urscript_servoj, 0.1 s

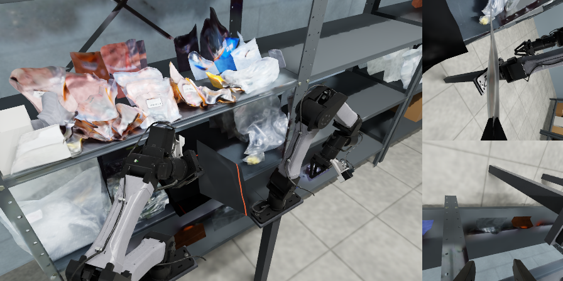R joints -90 105 65 -72 -4 79, 18 -450 33, 7 39 -92, -20 91 37, 38. L joints -49 36 55 -59 26 -40, 73 39 263, 12 -80 -58, -42 -57 71, 0. Camera -467 357 856, 66 -43 -61, -55 -84 0
servoj([-1.5668, 1.8294, 1.1299, -1.2546, -0.0617, 1.3801]) # right
rq_move(149) # right
servoj([-0.8631, 0.6231, 0.9627, -1.0318, 0.4623, -0.6934]) # left
rq_move(255) # left

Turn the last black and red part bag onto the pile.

servoj([-1.5150, 1.7335, 1.0592, -1.2003, -0.0690, 1.3494]) # right
rq_move(151) # right
servoj([-0.5978, 0.5196, 0.6248, -0.4950, 0.8096, -0.9393]) # left
